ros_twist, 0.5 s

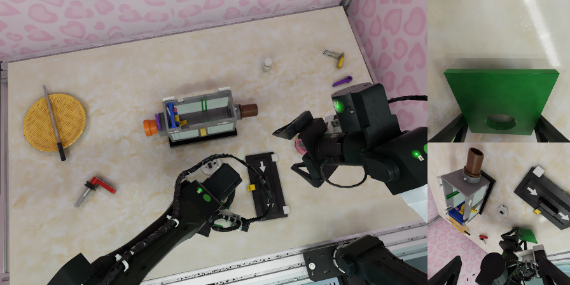R 264 -180 211, 30 46 -83, -80 -35 -49, 86. L 188 17 15, -2 -2 -100, -84 54 1, 70. Camera 156 3 767, 27 -6 -96, -21 -98 0

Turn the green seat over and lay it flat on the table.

right_twist: {linear: {x: 0.000, y: 0.000, z: 0.000}, angular: {x: 0.00, y: 0.00, z: 0.00}}
right_gripper: {position: 0.086}
left_twist: {linear: {x: 0.039, y: -0.002, z: 0.072}, angular: {x: -0.39, y: -0.13, z: 0.31}}
left_gripper: {position: 0.058}
